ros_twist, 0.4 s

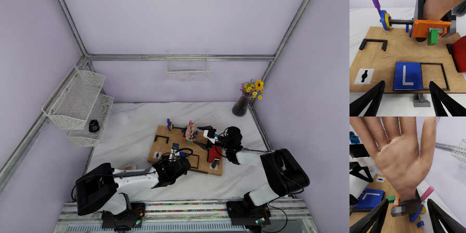R 326 -70 178, 38 92 -10, 87 -32 37, 74. L 233 44 92, 75 -20 -64, -21 -98 7, 88. Camera -119 71 883, 63 -2 -77, -2 -100 1

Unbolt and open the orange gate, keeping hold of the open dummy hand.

right_twist: {linear: {x: 0.000, y: 0.000, z: 0.000}, angular: {x: 0.00, y: 0.00, z: 0.00}}
right_gripper: {position: 0.073}
left_twist: {linear: {x: 0.000, y: 0.004, z: 0.000}, angular: {x: 0.00, y: -0.03, z: 0.00}}
left_gripper: {position: 0.086}
